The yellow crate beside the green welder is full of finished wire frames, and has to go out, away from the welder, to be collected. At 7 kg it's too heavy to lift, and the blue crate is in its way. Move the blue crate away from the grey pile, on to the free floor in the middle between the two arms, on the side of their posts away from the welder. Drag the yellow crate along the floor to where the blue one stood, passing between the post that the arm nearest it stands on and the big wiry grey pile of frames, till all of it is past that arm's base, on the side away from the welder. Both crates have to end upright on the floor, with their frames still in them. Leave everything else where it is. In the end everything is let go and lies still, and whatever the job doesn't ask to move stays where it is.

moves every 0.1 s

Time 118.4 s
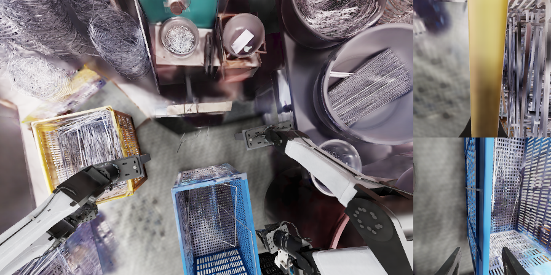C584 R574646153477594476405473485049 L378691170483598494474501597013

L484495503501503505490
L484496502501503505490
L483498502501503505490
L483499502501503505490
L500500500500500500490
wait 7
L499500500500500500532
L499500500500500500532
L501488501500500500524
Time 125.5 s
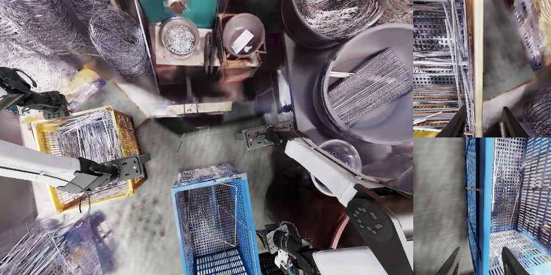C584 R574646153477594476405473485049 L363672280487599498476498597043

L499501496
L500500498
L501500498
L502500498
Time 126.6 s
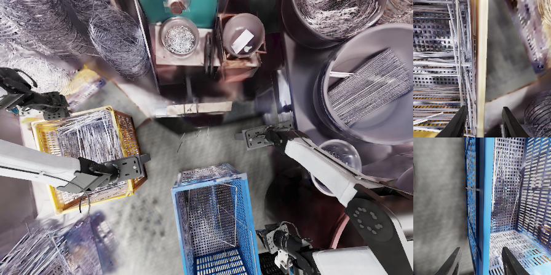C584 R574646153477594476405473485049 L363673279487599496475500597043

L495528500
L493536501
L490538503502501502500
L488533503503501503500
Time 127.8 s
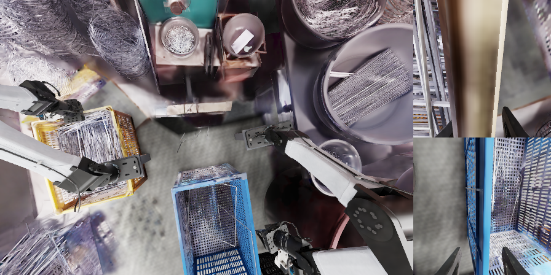C584 R574646153477594476405473485049 L361695278488599495474501597043

L493508501
L494505499502501501486
L495502498502501501486
L496501498501501501462
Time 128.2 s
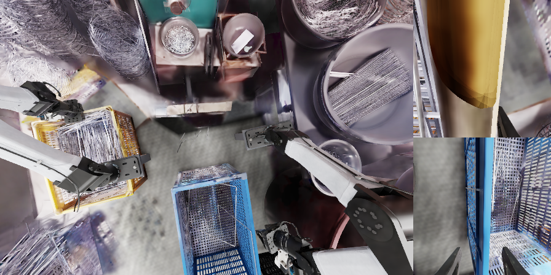C584 R574646153477594476405473485049 L360696278487599495474502597022

L498501498501501501470
L497501501502502501488
L498501502503501500487
L498501502503501500487
L498501502503501500490
L498501502503501500490
L498501502503501500490
L498501502503501500490
L498501502503501500490
L498501502503501500490
L498501502503501500490
L498501502503501500490
L494487494499500502490
L491472485495498504490
L487457481497496507490
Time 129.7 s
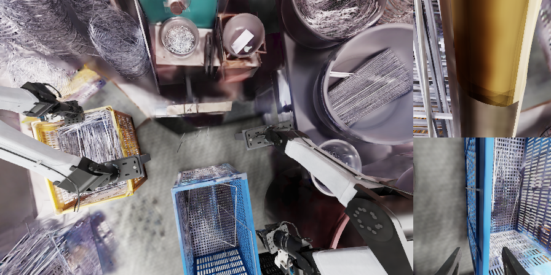C584 R574646153477594476405473485049 L361696277487599495474502597013

L483444477499495510490
L481439476502495511490
L479434474504495512490
L476435473501493512490
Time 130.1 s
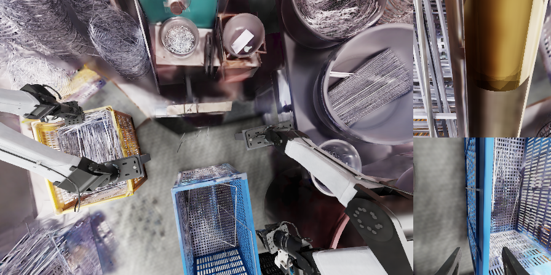C584 R574646153477594476405473485049 L361694276485599500475496597014

L477437476502494512490
L478454477498493509490
L476468480498493509490
L477471478498492509490
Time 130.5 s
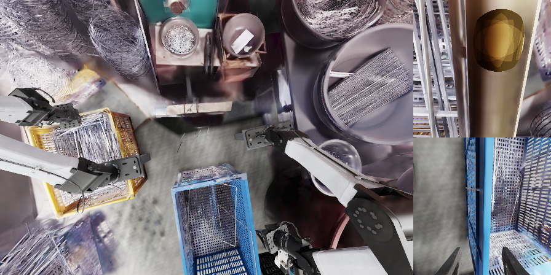C584 R574646153477594476405473485049 L361688274484599504475492596013

L477474475497491508490
L475475471496489508490
L473476467496488507490
L472477465495487507490
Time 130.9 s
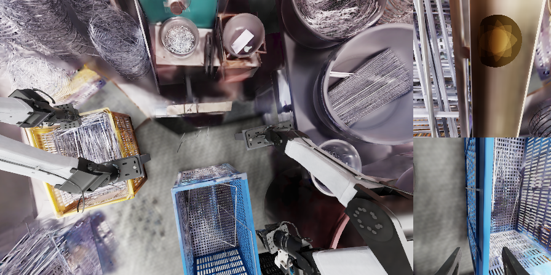C584 R574646153477594476405473485049 L361689274483598506475490596014

L470477462495486507490
L467477460495485507490
L466478458495484507490
L466478457494484507490
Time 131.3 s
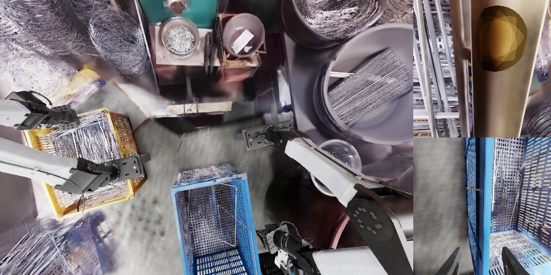C584 R574646153477594476405473485049 L359689273484598507473489596014

L468479457494484507490
L467478453494483507490
L468473452495483507490
L466475453495483507490
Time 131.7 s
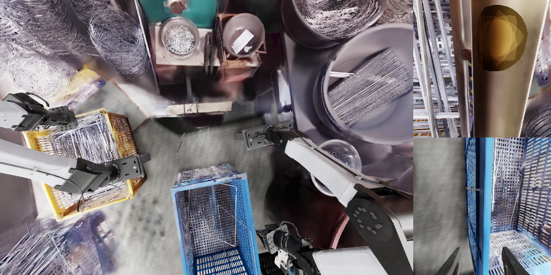C584 R574646153477594476405473485049 L357689271484598507471489595015

L468477454494483507490
L469475450494482507490
L471469450495483507490
L469472451495483507490
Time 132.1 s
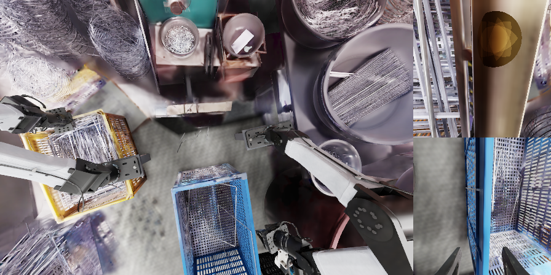C584 R574646153477594476405473485049 L354689269484598507468488594015

L470474453494483507490
L473475456494483507490
L473471453494483507490
L471472452494482507490
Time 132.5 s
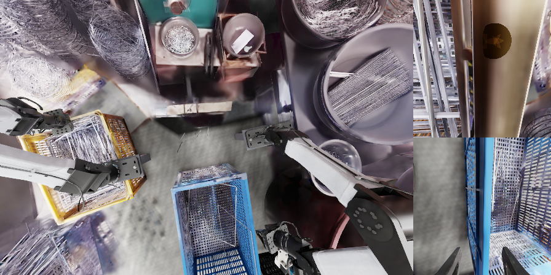C584 R574646153477594476405473485049 L352688268483598507467488594015

L471473452494482506490
L473474451494482506490
L475474452493482506490
L475474453493482506490
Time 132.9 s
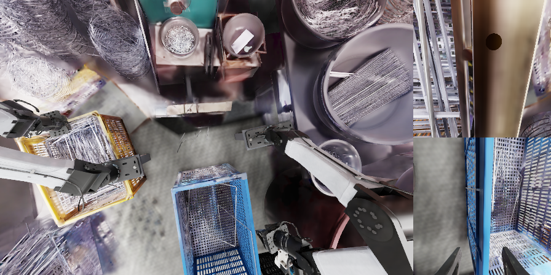C584 R574646153477594476405473485049 L350689266483598506465489593015

L474470445493480506490
L473463446495481507490
L471468447494481506490
L470470446493479506490
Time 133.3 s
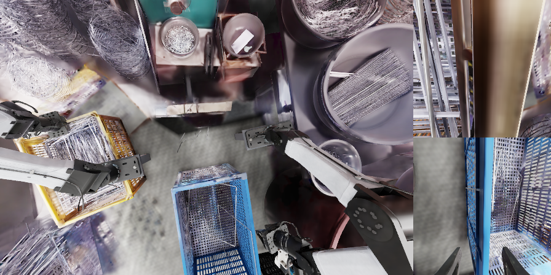C584 R574646153477594476405473485049 L349689265483598506463488592015

L472467446495480506490
L473468446494480505490
L475470448494481505490
L480471452493482504490
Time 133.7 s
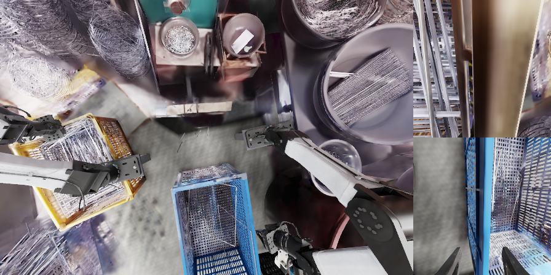C584 R574646153477594476405473485049 L346687261483598505460488591014

L481469452493482504490
L487466455495484504490
L492469459495485502490
L497473461494487501490
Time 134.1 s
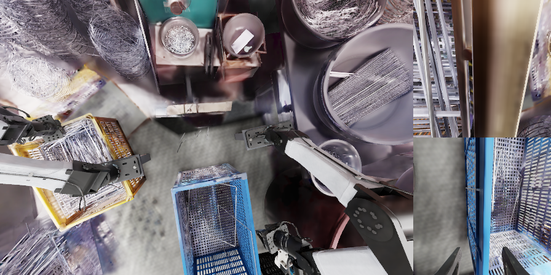C584 R574646153477594476405473485049 L346686261483598506460487591014

L502476463494488501490
L505478463494489500490
L506480465494490501490
L508484466493490500490
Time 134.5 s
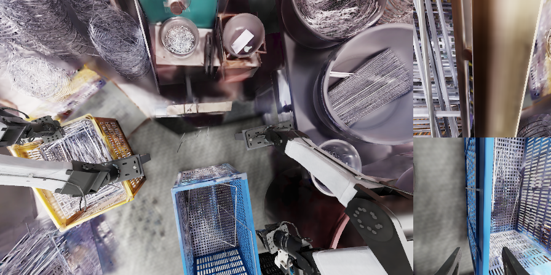C584 R574646153477594476405473485049 L346685260482598507460486591014

L511487466493491500490
L514490466493492500490
L517492466493493500490
L520493466493493499490
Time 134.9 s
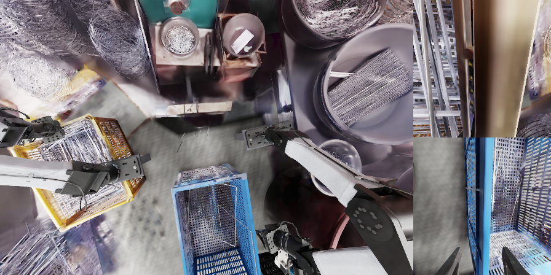C584 R574646153477594476405473485049 L346685260480598509460484590015

L523494466492494498490
L526494466492495497490
L532493462491495496490
L534488461492496497490
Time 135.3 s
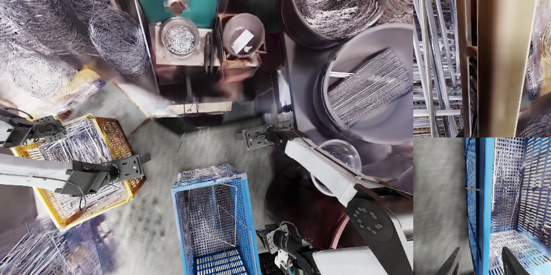C584 R574646153477594476405473485049 L347686261478597509461483590017

L535492462491497495490
L536490460491496495490
L536493461491497494490
L540492456490496493490
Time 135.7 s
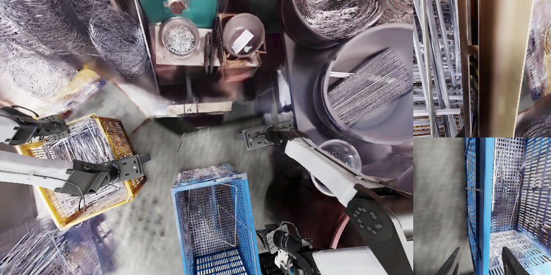C584 R574646153477594476405473485049 L349687262477597509463482591018

L541485456492497494490
L534488456490497493490
L527481456491496495490
L520491460487496495490
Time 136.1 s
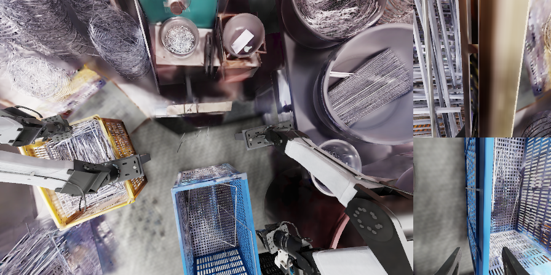C584 R574646153477594476405473485049 L352686262476597510465482592017

L514494460484495495490
L514505463481496493490
L515515466478497492490
L517520470480497491490
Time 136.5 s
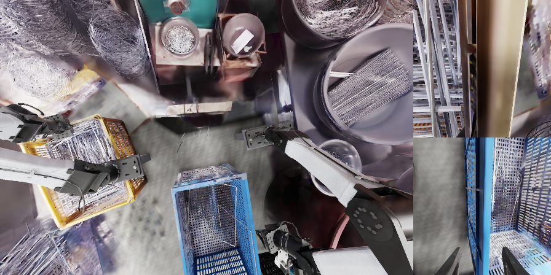C584 R574646153477594476405473485049 L351690263478598504465488593016

L518517471482498492490
L518510471485499492490
L519506470487499493490
L519503472489500493490
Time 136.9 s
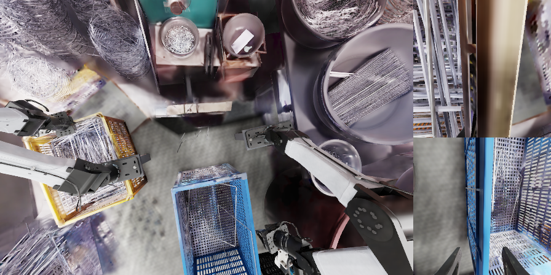C584 R574646153477594476405473485049 L351694265480598501465492593016

L519503475491500493490
L519504477492501493490
L520505479492501493490
L521507481493502493490
L521508484494502493490
L520508484495502493490
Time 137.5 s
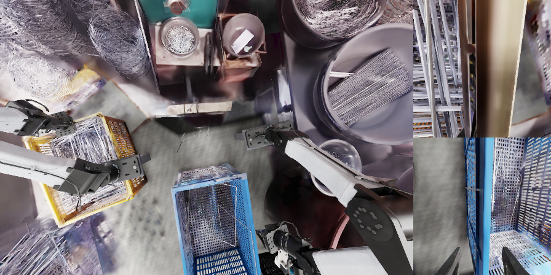C584 R574646153477594476405473485049 L351694265480598500465493593016

L521508484495502493490
L520508484495502493490
L520508484495502493490
L521508484495502493490
L500500500500500500490
hold
